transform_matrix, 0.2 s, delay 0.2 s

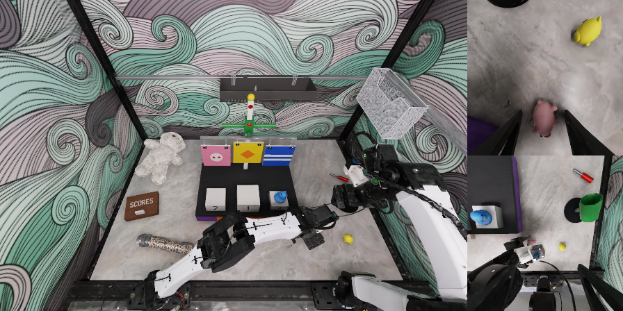R 233 -313 223, 25 0 -97, -1 -100 0, 97. L 200 -250 18, 17 -47 -87, -94 -34 1, 63. Camera -55 59 792, 65 0 -76, 0 -100 0
right matrix: 0.967 -0.007 0.255 0.233 -0.007 -1.000 0.000 -0.313 0.255 -0.001 -0.967 0.223; gripper: 0.097
left matrix: 0.302 -0.939 0.167 0.200 -0.813 -0.345 -0.469 -0.250 0.498 0.006 -0.867 0.018; gripper: 0.063

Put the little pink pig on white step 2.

left matrix: 0.308 -0.936 0.174 0.199 -0.810 -0.353 -0.467 -0.251 0.499 0.003 -0.867 0.014
